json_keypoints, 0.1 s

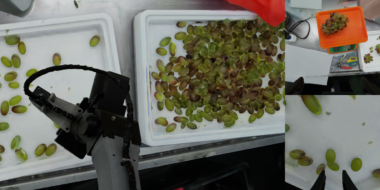R 282 -307 59, -4 1 -100, 78 -63 -4, 30. L 275 254 385, 47 -1 -88, 0 -100 2, 93. Camera 377 -51 1054, -4 -38 -92, -4 -92 39
{"right": {"points": [286.4, -308.3, 179.3, 262.4, -291.0, 60.4, 301.2, -322.2, 58.4]}, "left": {"points": [218.9, 255.3, 491.2, 275.4, 197.1, 386.2, 275.2, 310.3, 384.3]}}

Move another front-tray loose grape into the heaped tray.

{"right": {"points": [284.8, -299.1, 179.4, 266.0, -283.2, 59.2, 305.0, -315.7, 59.6]}, "left": {"points": [218.9, 255.3, 491.1, 275.3, 196.9, 386.2, 275.1, 310.1, 384.3]}}
